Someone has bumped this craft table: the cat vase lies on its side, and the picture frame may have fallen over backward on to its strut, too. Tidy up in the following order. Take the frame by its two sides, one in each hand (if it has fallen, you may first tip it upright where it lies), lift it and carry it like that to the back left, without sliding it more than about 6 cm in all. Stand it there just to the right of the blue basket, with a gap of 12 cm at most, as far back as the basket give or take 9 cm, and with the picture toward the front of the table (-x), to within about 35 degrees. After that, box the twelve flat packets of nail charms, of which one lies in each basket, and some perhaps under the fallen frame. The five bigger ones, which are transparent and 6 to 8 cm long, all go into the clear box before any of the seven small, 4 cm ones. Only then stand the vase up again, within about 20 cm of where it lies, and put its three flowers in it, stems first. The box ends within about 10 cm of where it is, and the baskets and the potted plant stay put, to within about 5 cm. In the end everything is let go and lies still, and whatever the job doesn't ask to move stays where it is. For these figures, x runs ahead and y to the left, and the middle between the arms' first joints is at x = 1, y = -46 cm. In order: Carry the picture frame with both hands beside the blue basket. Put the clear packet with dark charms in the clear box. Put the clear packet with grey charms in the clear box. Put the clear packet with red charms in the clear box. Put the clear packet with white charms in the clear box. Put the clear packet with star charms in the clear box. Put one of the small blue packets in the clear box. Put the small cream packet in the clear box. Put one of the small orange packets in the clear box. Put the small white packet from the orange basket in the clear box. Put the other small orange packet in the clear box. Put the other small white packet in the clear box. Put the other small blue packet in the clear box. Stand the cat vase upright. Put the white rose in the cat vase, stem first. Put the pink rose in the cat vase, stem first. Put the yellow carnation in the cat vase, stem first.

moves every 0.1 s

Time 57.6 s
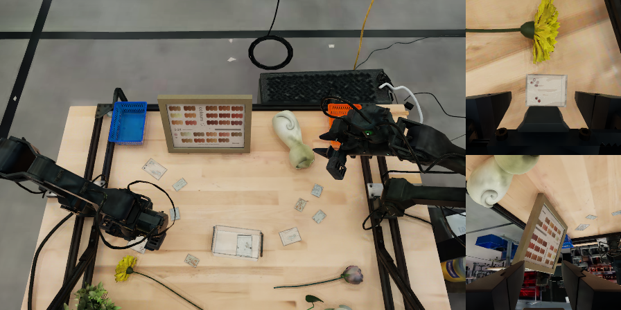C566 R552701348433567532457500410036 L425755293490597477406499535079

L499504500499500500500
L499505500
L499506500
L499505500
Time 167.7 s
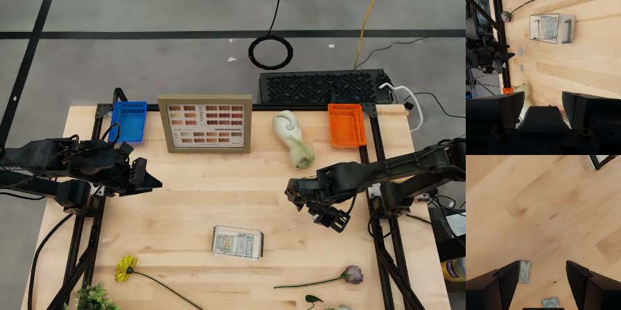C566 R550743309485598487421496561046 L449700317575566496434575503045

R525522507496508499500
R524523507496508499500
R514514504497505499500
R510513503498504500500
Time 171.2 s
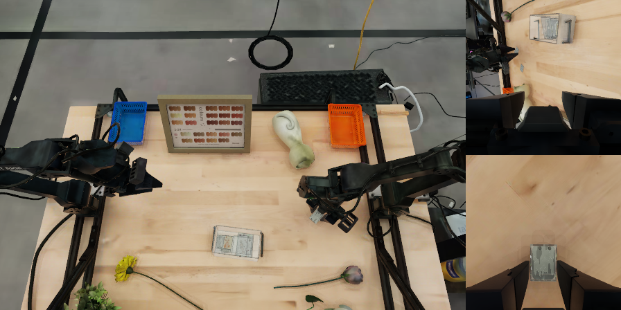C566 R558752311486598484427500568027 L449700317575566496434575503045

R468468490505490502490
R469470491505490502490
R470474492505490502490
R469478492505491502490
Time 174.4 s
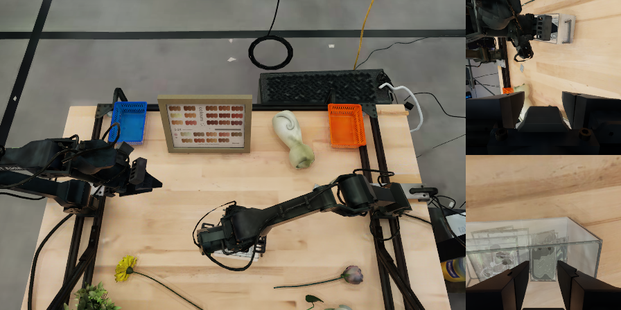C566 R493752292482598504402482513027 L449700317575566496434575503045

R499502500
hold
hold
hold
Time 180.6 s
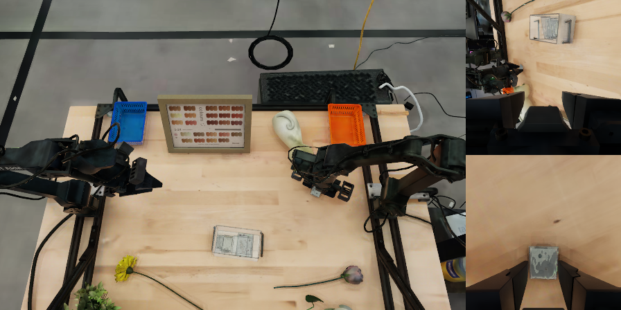C566 R563759334503600499410503544029 L449700317575566496434575503045

R480466488501497502490
R474466485501495503490
R472469483501495504490
R473470484501496503490
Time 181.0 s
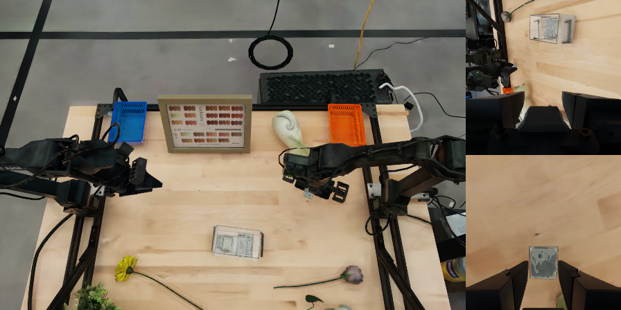C566 R553746328499600500408499539029 L449700317575566496434575503045

R473476484501496502490
R472479484501496503490
R472485482501495503490
R471487482501495503490
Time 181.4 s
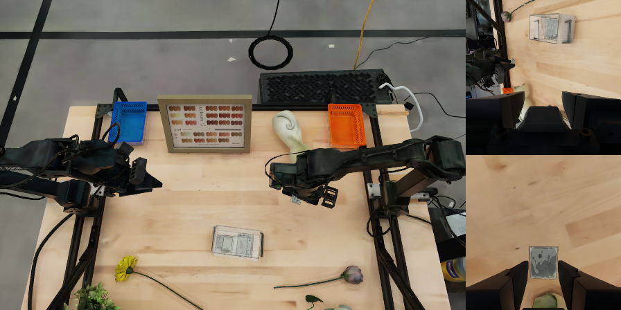C566 R542738321495600502406495533029 L449700317575566496434575503045

R470492482501496502490
R469494481500496502490
R469498481501496503490
R469499481501496503490
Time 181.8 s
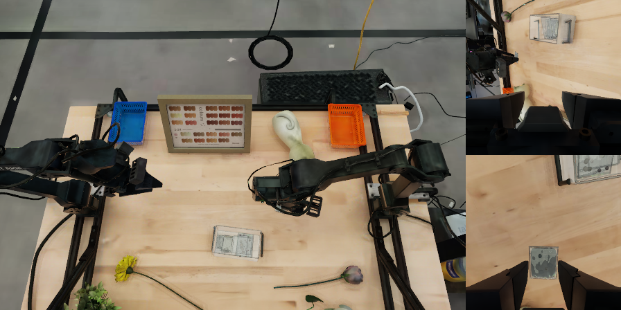C566 R530737314492600502404492527029 L449700317575566496434575503045

R468500481501496503490
R468500481500497502490
R468500481501496502490
R468499481501496503490
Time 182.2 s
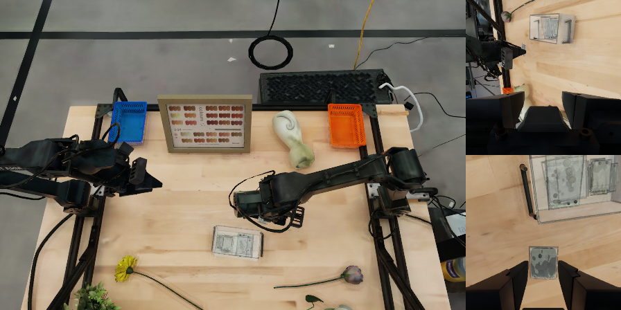C566 R517737307489599503403488523029 L449700317575566496434575503045

R469500481501496503490
R469500481500497502490
R469500481501496502490
R469500481501496502490
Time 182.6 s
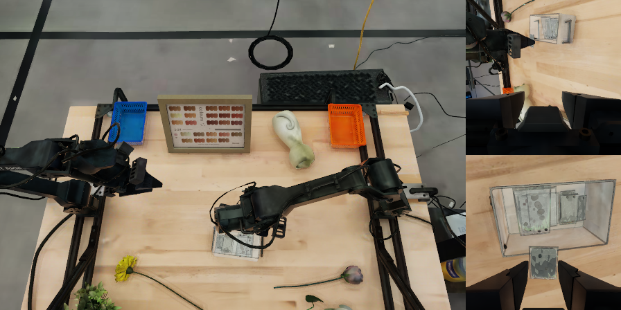C566 R504738299485599503403485517029 L449700317575566496434575503045

R469501481501496503490
R470503481501496503490
R482502489
R490510494
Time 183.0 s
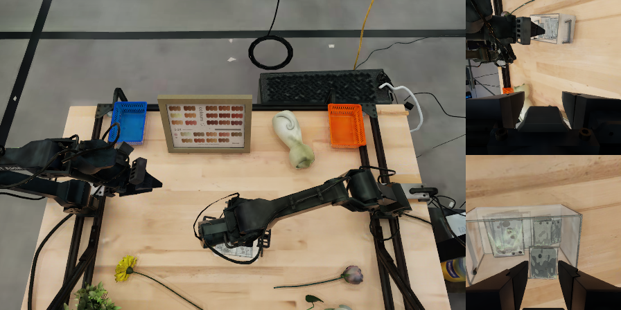C566 R495740293482598504403482513029 L449700317575566496434575503045

R493518496
R493520495500499500490
R496512497
R499510499
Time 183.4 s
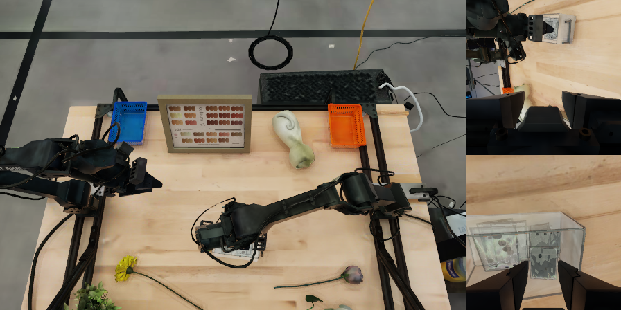C566 R493746292482598504402482512029 L449700317575566496434575503045

R500510500
R500511500
R500509500
R500507500
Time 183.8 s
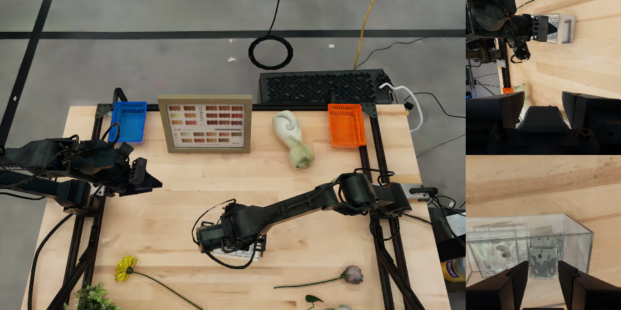C566 R493749292482598504402482512029 L449700317575566496434575503045

R501507500
R500506499
R500505499
R500505500
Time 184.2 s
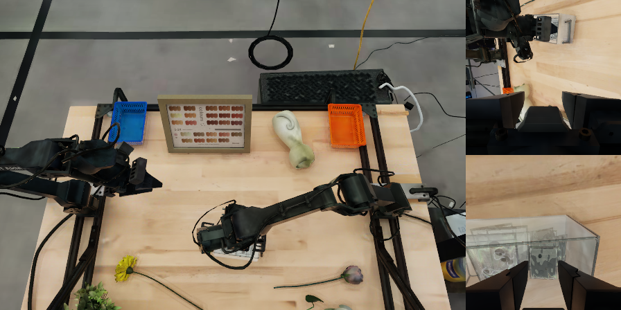C566 R493751292482598504402482512029 L449700317575566496434575503045

R501504500
R501503500
hold
hold
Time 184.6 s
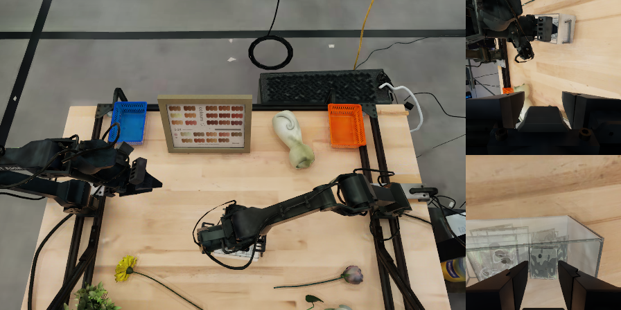C566 R493752292482598504402482512029 L449700317575566496434575503045

hold
hold
R500484500500500500531
R500468500500500500531
R506463509501498500527
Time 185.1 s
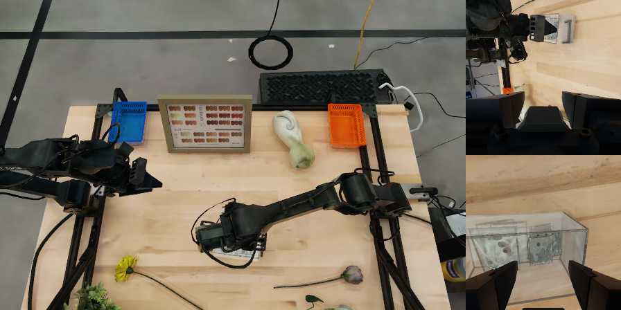C566 R493745293482598504402482512055 L449700317575566496434575503045

R514468518501497499507
R510484513
R504495504
hold
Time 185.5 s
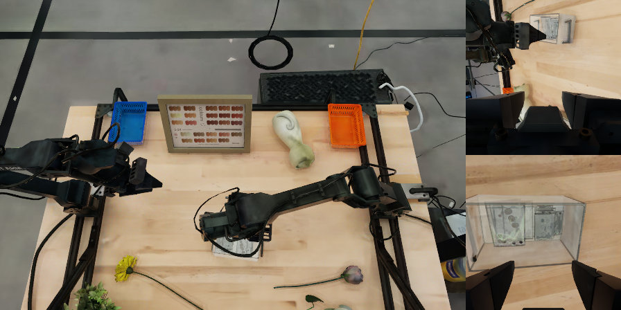C566 R496738297483598504402482509058 L449700317575566496434575503045

hold
R508500512501498499521
R517500523502496498521
R521499528502495498513
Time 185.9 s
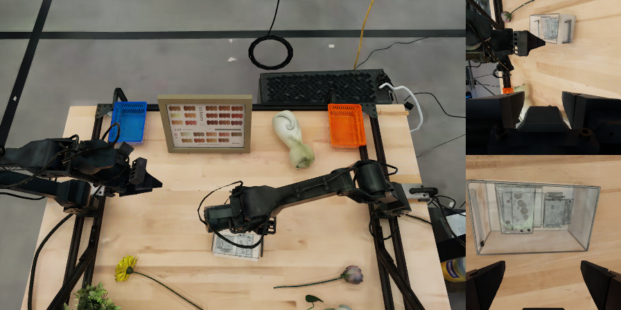C566 R500738303484599505401484506078 L449700317575566496434575503045

R521500528502495498500
R522500528502495498500
R522499528502495498500
R522499528502495497500
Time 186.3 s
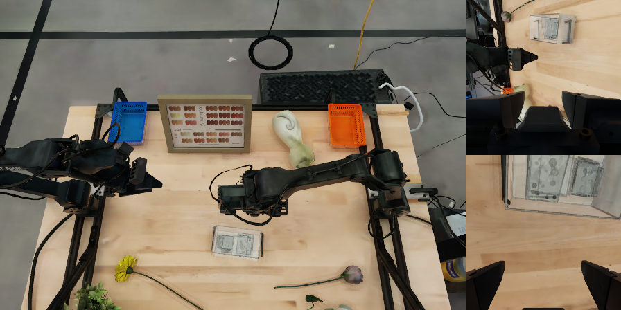C566 R509738314487599506401487499079 L449700317575566496434575503045

R521499528502495497500
R521499528502495498500
R522499529503495498500
R522499528502495498500
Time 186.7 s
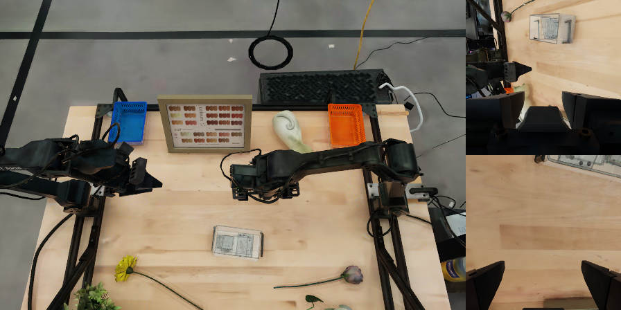C566 R518737325490599507401491492079 L449700317575566496434575503045

R521499528502495498500
R521500528502495498500
R521500528502495498500
R521499528502495498500
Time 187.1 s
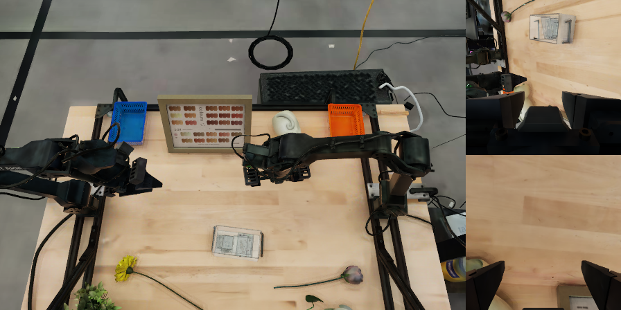C566 R526737336492599509401493485079 L449700317575566496434575503045

R522499528502495498500
R522499529503495498500
R521500528503495498500
R522500528502496498500
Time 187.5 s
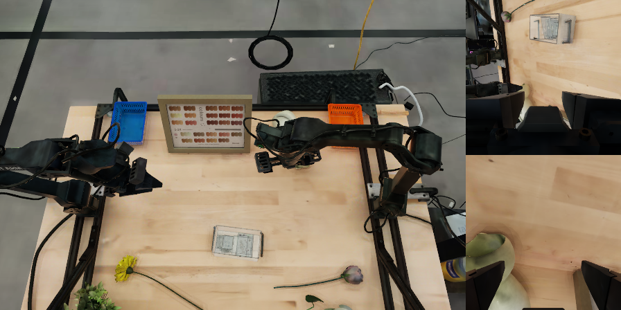C566 R535736347494599511402496478079 L449700317575566496434575503045

R521499528502495498500
R521498529502495498500
R520499527502495498500
R513500517502497498500
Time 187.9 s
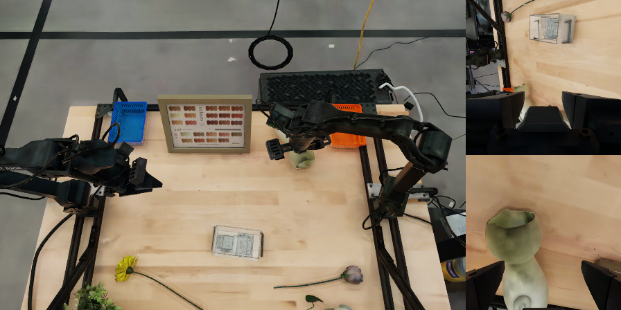C566 R542736357496599512404499473079 L449700317575566496434575503045

R510499514501497499500
R511499515501498499500
R512499516501497499500
R508499511
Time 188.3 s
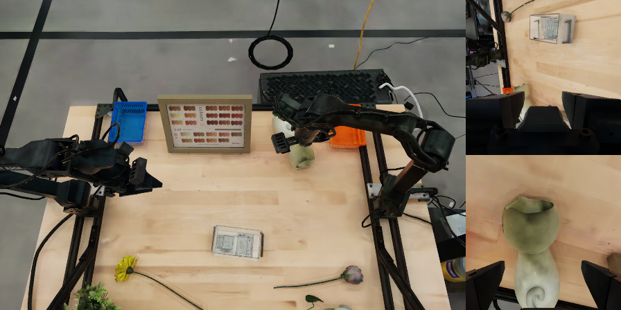C566 R547736363497599513405501469079 L449700317575566496434575503045

R506502508501499499500
R504505506
R503506505
R502505505501499500500
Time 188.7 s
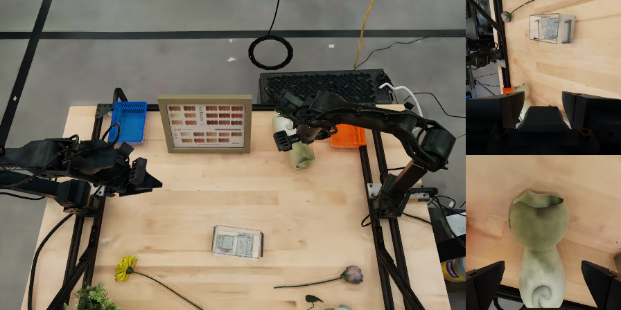C566 R549737366497599514405502468079 L449700317575566496434575503045

R502504504
R502504503
R502503503
R501503503
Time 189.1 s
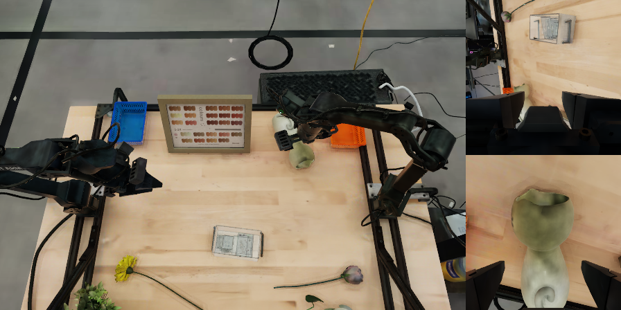C566 R550739367497599514405502468079 L449700317575566496434575503045

R501503503500499500500
R501502501
hold
hold
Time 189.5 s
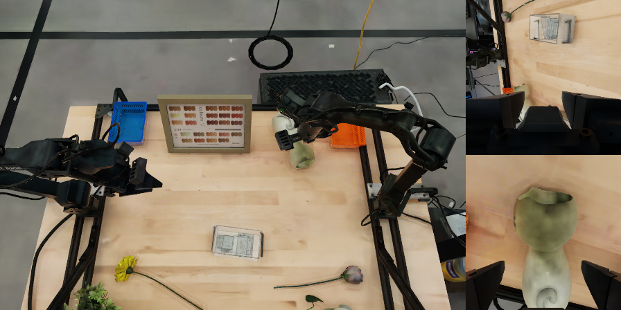C566 R550740368497599514406502467079 L449700317575566496434575503045

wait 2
R498509502
R498518503
R499523504
R499521503
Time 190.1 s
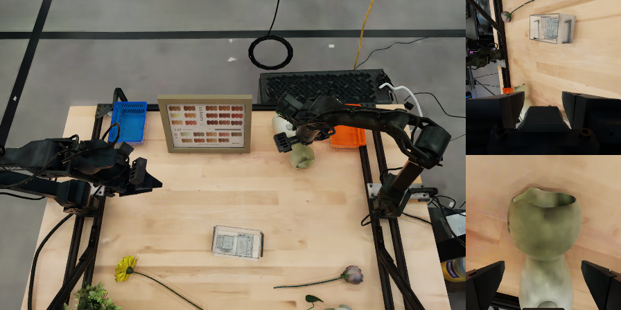C566 R550745369497599514406502467079 L449700317575566496434575503045

R499518502
R499510502
R500508502
R499509502
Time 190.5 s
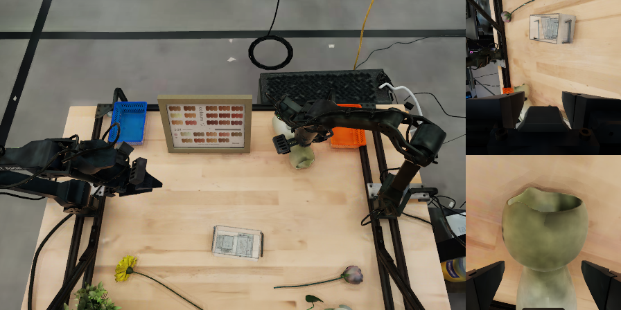C566 R549751370497599515406502467079 L449700317575566496434575503045

R499510501
R500507501
R500505501
R500506501
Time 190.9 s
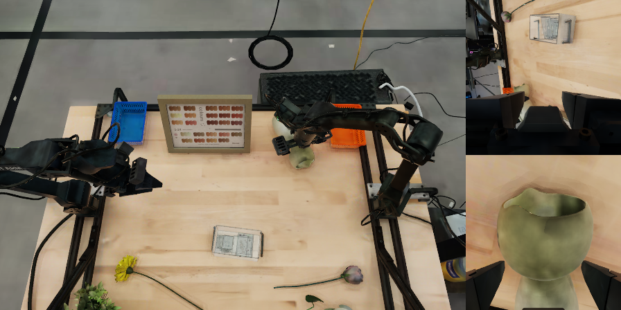C566 R549753370497599515406502467079 L449700317575566496434575503045

R499506501
R499505500
R500504501
R501503500
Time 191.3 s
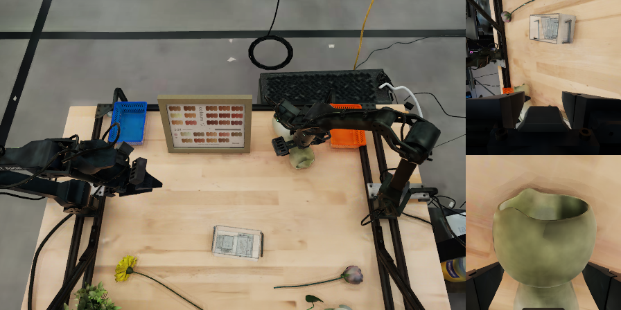C566 R549755370497599515406502467079 L449700317575566496434575503045

hold
hold
hold
hold
R500500501500500500460
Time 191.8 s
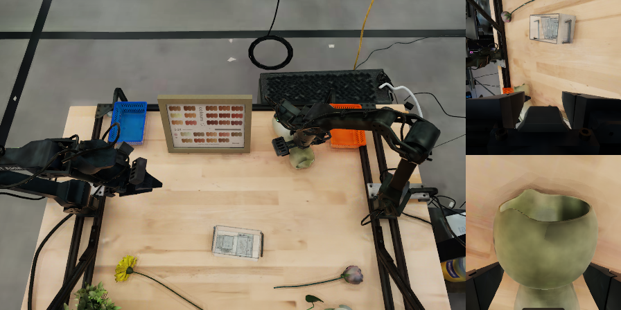C566 R549755370497599514406502467073 L449700317575566496434575503045

R499500500500500500460
R500501500500500499460
R500500500500500500460
R500500500500500500460
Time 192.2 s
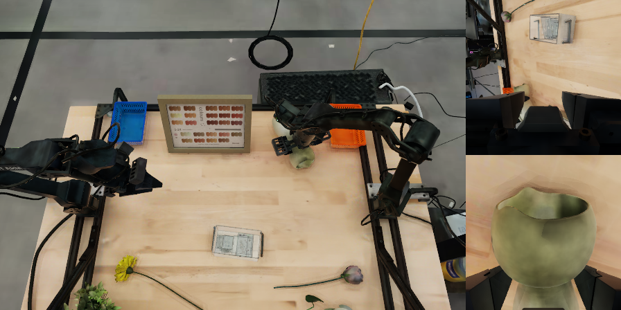C566 R549755371497599515406502467058 L449700317575566496434575503045

R500500500500500500460
R500500500500500500460
hold
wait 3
R500487499498501501490
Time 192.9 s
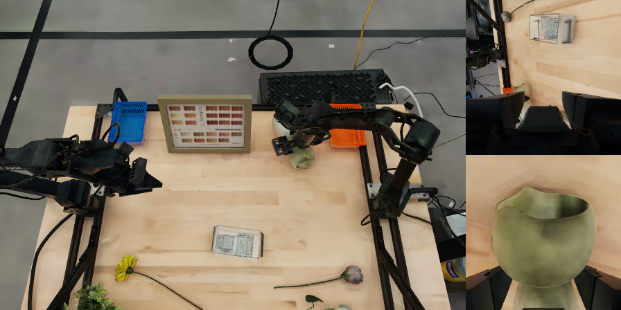C566 R549755371497599514406502467055 L449700317575566496434575503045

R499473499496503501490
R497471497491507504460
R494476497488510507460
R492483496486511508460
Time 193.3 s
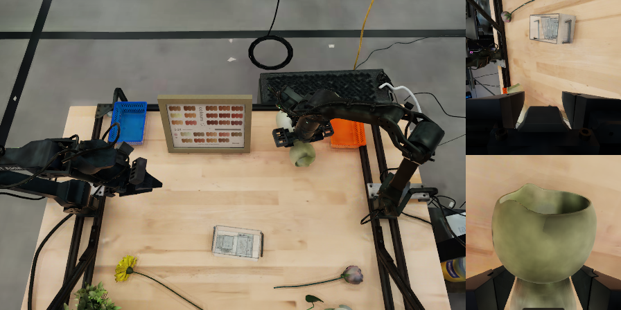C566 R548746369493600500403493477053 L449700317575566496434575503045

R493485495486511507490
R493486495486511508490
R493486496486511508490
R493486496486511508490
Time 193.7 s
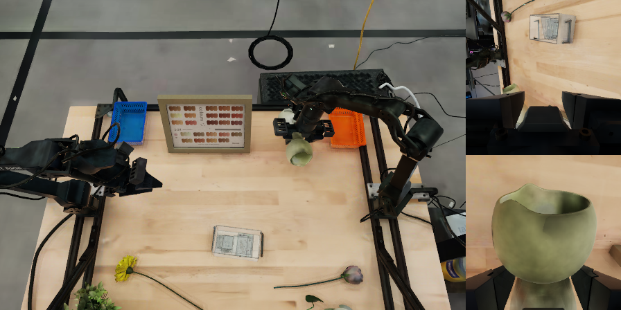C566 R546741367482597483402481496053 L449700317575566496434575503045

R493487495486511507490
R493487495486512507490
R493487496486511508490
R492487496486511508490
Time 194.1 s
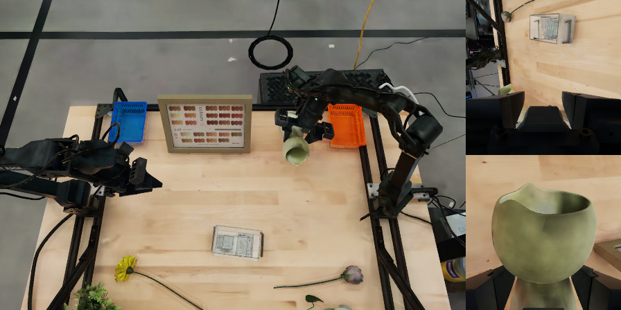C566 R543737365469590468405474517053 L449700317575566496434575503045

R492487495486511508490
R492488494486511507490
R492488495486511508490
R492489495486511508490
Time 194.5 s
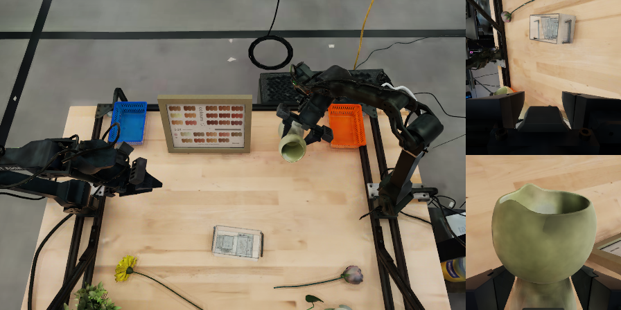C566 R540733363455579458412471538053 L449700317575566496434575503045

R492490494486511507490
R491490494486511507490
R491490494486511508490
R491490493486512508490
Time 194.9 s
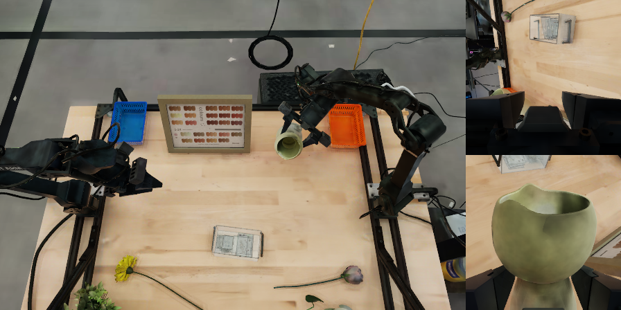C566 R537730360441565452423472557053 L449700317575566496434575503045

R491491493486511508490
R491491494485511508490
R491492494486511508490
R490493493486511508490
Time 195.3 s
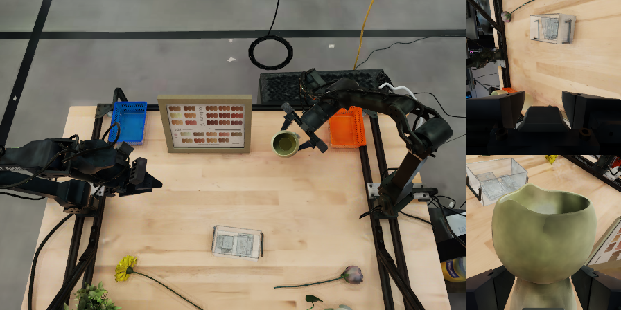C566 R533727358428550452436479574053 L449700317575566496434575503045

R490493493486511508490
R490493493486511508490
R490494493486511507490
R490495492485511508490
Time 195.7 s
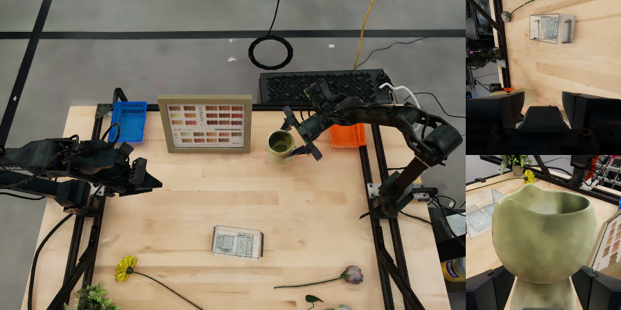C566 R529726355416534457452490587053 L449700317575566496434575503045

R490495492486511508490
R490500492487510507490
R492503494489508506490
R494504496492506505490
